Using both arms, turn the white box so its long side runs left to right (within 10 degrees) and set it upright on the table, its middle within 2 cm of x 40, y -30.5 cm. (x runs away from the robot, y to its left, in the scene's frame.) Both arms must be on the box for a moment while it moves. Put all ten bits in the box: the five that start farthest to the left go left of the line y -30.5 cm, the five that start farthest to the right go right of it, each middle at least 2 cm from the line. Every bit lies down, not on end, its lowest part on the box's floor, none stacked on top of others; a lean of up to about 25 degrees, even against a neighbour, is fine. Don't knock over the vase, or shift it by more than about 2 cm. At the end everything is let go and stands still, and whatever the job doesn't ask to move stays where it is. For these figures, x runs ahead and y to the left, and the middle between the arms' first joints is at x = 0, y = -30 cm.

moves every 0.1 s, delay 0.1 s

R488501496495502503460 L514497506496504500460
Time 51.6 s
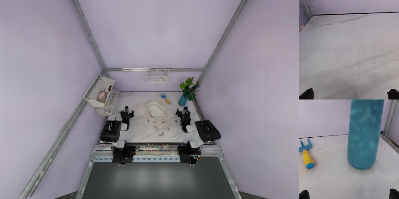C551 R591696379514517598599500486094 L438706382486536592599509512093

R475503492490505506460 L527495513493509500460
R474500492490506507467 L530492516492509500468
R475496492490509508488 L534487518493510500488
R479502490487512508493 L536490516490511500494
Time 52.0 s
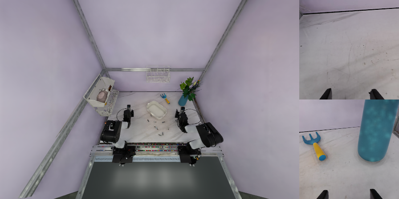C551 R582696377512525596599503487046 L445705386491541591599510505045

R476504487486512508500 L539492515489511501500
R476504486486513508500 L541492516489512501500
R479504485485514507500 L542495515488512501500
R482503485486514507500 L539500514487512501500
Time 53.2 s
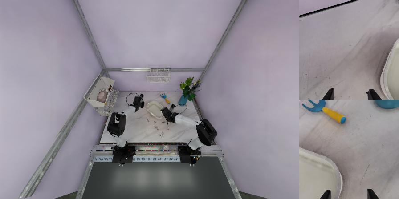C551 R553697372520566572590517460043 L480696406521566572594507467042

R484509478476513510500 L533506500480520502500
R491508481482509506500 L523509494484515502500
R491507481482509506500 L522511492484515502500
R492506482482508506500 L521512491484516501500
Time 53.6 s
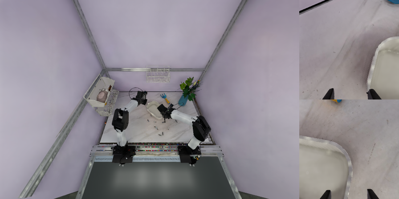C551 R547699370518580557583518448043 L489696410530575559588502452042

R490503487484507505500 L519507496487514501500
R491502487485507506500 L517509494487514500500
R494503487485507505500 L514510491487514501500
R495502488485507505500 L513510493488513500500
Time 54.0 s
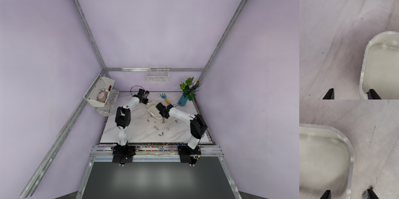C551 R543700368515588545579517441043 L494697411535581546582498443042

R497502490488505503500 L510510492489511500500
R499501491488506503500 L506511490489510500500
R499501491487506504500 L504511491489511500500
R497500492486507505500 L504511492489512500500
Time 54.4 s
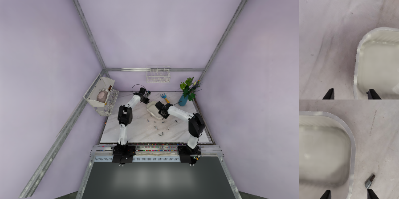C551 R541701367511593535575515436043 L497700411538585536576493435042

R498501492488506504500 L503511491490511500500
R500501492491504502500 L500509490491508499500
R502501492493503500500 L499506490493505499500
R504499495495502499500 L500502493496503499500
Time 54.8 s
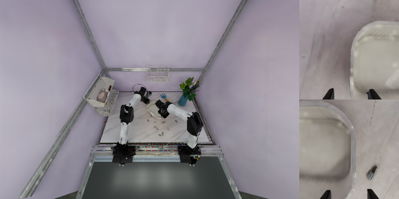C551 R539701366507596527571514431043 L498703411540588527571489430042

R504499497497502498500 L500501496497502499500
R504498498498502498500 L501500497498502499500
R504499498498502498500 L501500497498502498500
R504499499 L501501498
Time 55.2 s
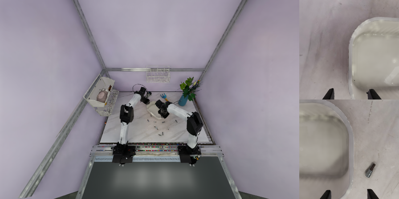C551 R539701366507597524571513431043 L498703410540588525570488429042

R504500499 L500502499
R503500499
hold
hold
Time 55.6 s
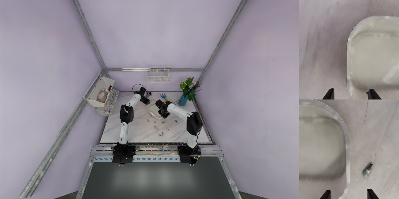C551 R540701365508597523570511429043 L498703409542588523569486429042

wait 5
R499508503 L503507504
R499517506 L506514507
R499523507 L509520509
R501526506 L510521509
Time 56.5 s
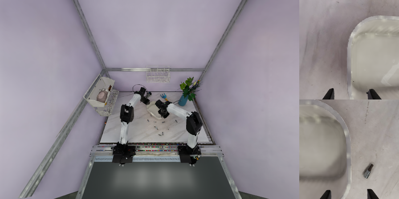C551 R540703366508597523570511429043 L498706410542588522569486429042

R502522503 L508514507
R502518502 L508509507
R502516502 L509506506
R503516501 L510508505
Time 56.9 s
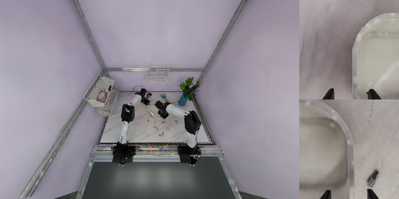C551 R540708367508597523569511429043 L499711412542588522569485429042

R504515500 L510508504
R504515500 L510508503
R503514500 L509508503
R503515500 L509507504
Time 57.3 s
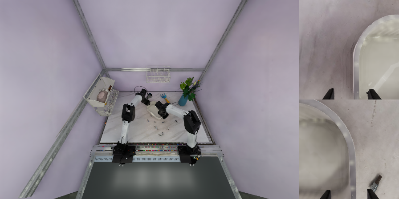C551 R540710368508597524569512428043 L500713413542588522568485429042

R504515499499498499500 L509506503
R504512498499498499500 L508504502
R504509498499498499500 L507502502
R503507498499497499500 L506501501
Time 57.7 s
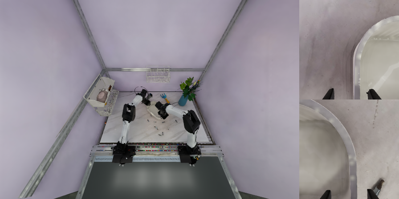C551 R540713369508597524568512428043 L501715413542588522568485428042

R503507497498497498500 L505501501
R503507496498498498500 L504502501
R503507496498498498500 L502502501
R503505497 L500502501
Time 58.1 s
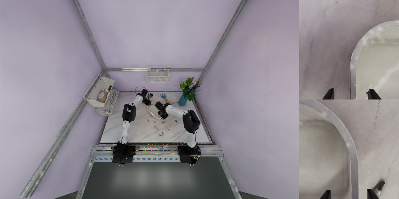C551 R540713369508597523569512429043 L503715413543587523568485428042

R502504497 L498502500
R501502499
hold
hold
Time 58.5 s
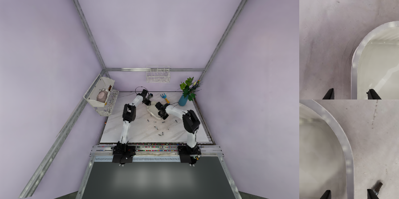C551 R541714368509597522570510430043 L503715414542588524569486429042

hold
hold
R500500500500500500460 L501500498499500501460
R500500501500500500460 L502500497499500501460
R500500501500500500480 L502500497499500501480
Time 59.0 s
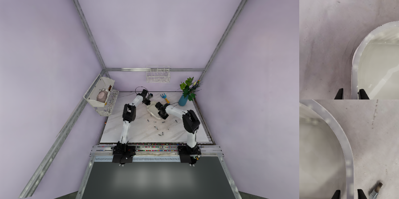C551 R541714368508597523570510429014 L503715414542588524570486430013

R500500500500498500494 L501500498500501501493
R500494499500498499494 L501494498500502501493
R499487499500498499494 L501488498500502501493
R503482505500494499494 L497482497500498501493
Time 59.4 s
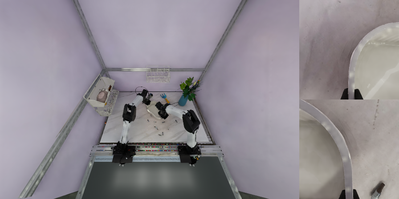C551 R541714369508597523569511428007 L503715414541588523571485431007

R507476511501490499494 L495477497501494501493
R510477519501483499494 L490476495501487500493
R510477527502478500494 L485474495502482501493
R509479533503474500494 L481474495504479501493
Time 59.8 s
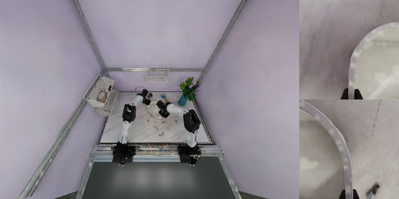C551 R543712371507598520574508434007 L502714412540589523576483437007

R508483537504473501494 L481476497505478502493
R507487539504473501494 L483480497505478502493
R506488540504473501494 L485481497505478502493
R505488542504473501494 L486481497506478502493
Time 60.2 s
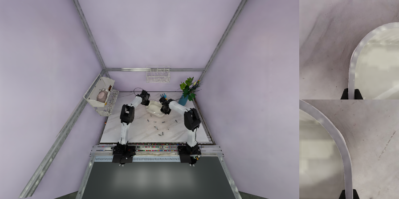C551 R546710380501598519588508453007 L496713410532590531589483457007

R503487542505473501494 L487479496506478502493
R502487542505473502494 L489480495506478503493
R501489540505475502494 L491482495506479503493
R499489530504481502494 L493483496506485503493
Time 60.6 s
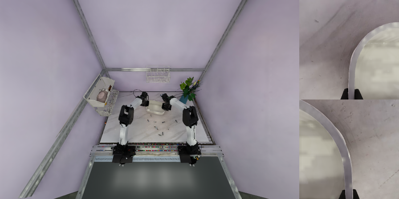C551 R548711391496598518597509476007 L492713408523590537597483481007

R497491526504483502494 L494486497506488503493
R496492523504485502494 L495486497506490503493
R495492523504485502494 L495487498506490503493
R495491518504489503494 L495485499506493503493
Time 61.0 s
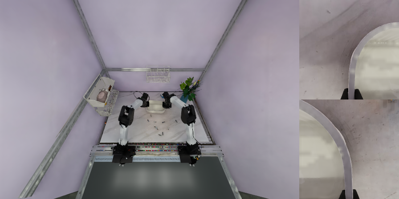C551 R548713398492598517599509491007 L491715407516590540599484496007

R494493511503492503494 L496488500505497503493
R494496506503495503494 L496491500505500503493
R493499505503496503494 L496493501505500503493
R493499504502496503494 L495494501504501503493
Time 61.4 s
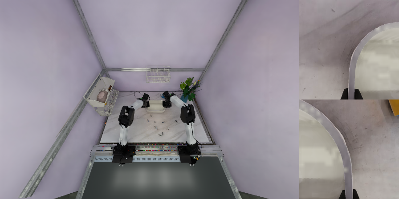C551 R549713400491598518599509496007 L491715406514590542599484500007

R494502503502497503494 L496497500504501503493
R494504502501497503494 L496499500503502503493
R494506501501497502494 L496501499503502503493
R495505499500498502494 L497501498502502503493
